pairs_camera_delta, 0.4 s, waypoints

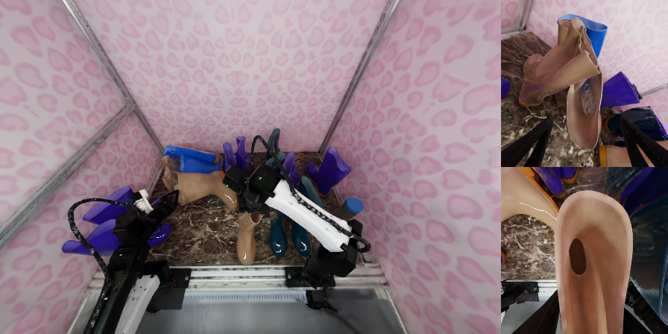R 9 155 575, -3 46 89, 100 5 1, 58. L -336 129 642, 19 -60 78, 67 -50 -55, 93. Camera 799, -1 -64 -77

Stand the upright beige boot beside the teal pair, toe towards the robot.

R: position x=-9 y=+8 z=+25 rotation rx=+0.4 ry=+4.1 rz=-3.2 grip=-40 | L: position x=+19 y=-18 z=+44 rotation rx=-1.0 ry=+4.3 rz=+2.2 grip=+1
